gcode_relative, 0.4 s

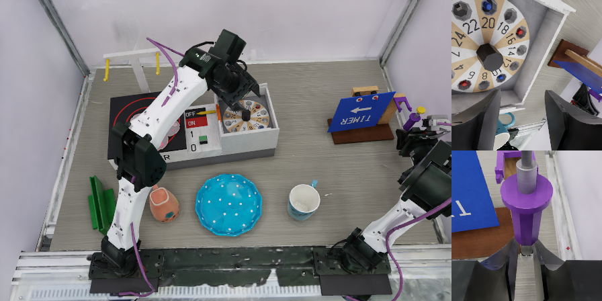R 358 -514 97, 99 -2 -11, -2 -100 -2, 14. L 407 -44 212, 41 -36 -84, 47 -70 53, 48. Camera -193 7 938, 51 2 -86, -1 -100 -3

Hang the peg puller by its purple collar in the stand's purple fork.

T1 G91 G1 X1.0 Y-1.3 Z1.9 A-0.3 B-0.2 C0.0 S0.0
T2 G91 G1 X0.6 Y0.4 Z-2.2 A0.2 B0.6 C0.9 S49.3
